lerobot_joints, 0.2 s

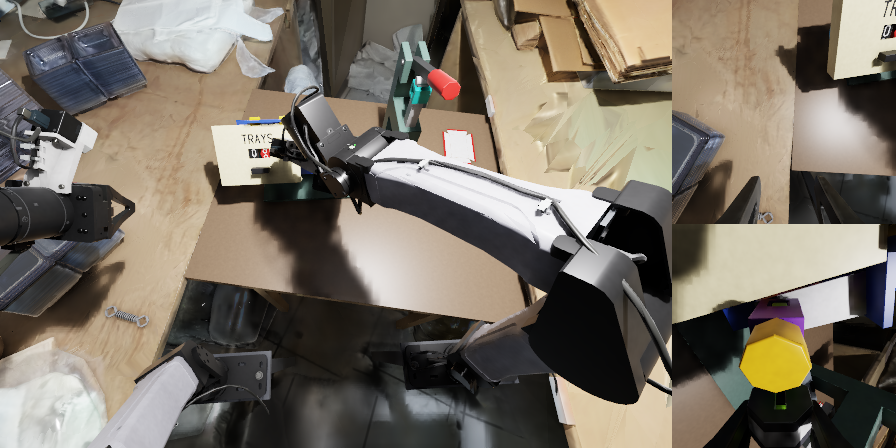R joints 40 97 72 -29 28 -43, 378 -17 139, 68 -4 -73, 70 -27 66, 40. L joints 32 65 71 -70 21 36, 241 318 228, 53 -7 -85, -14 -99 0, 40. Camera 32 10 599, 41 -4 -91, -6 -100 1
{"right_j1.pos": 39.8, "right_j2.pos": 97.2, "right_j3.pos": 71.8, "right_j4.pos": -29.4, "right_j5.pos": 28.4, "right_j6.pos": -43.2, "right_grip.pos": 43, "left_j1.pos": 32.0, "left_j2.pos": 65.0, "left_j3.pos": 71.3, "left_j4.pos": -69.6, "left_j5.pos": 20.7, "left_j6.pos": 35.6, "left_grip.pos": 43}

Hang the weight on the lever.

{"right_j1.pos": 38.5, "right_j2.pos": 94.1, "right_j3.pos": 66.0, "right_j4.pos": -19.5, "right_j5.pos": 23.9, "right_j6.pos": -46.0, "right_grip.pos": 0, "left_j1.pos": 32.0, "left_j2.pos": 65.0, "left_j3.pos": 71.3, "left_j4.pos": -69.6, "left_j5.pos": 20.7, "left_j6.pos": 35.6, "left_grip.pos": 44}
